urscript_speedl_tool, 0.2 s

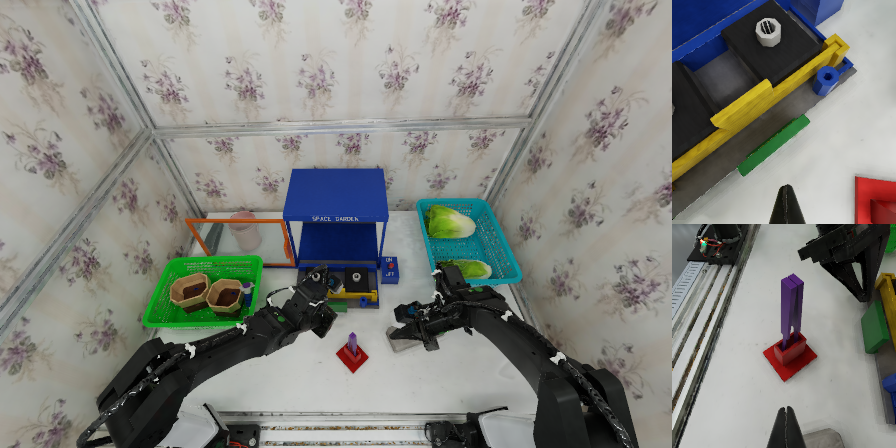R 126 718 259, -81 58 -8, -9 1 100, 0. L -44 769 348, 41 77 50, 76 1 -65, 0. Camera 860, -2 75 66, 100 3 0

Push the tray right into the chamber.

speedl(in_tool([0.000, 0.000, 0.000, 0.00, 0.00, 0.00]), a=5) # right
rq_move(255) # right
speedl(in_tool([-0.005, 0.000, 0.020, 0.00, 0.00, 0.00]), a=5) # left
rq_move(255) # left
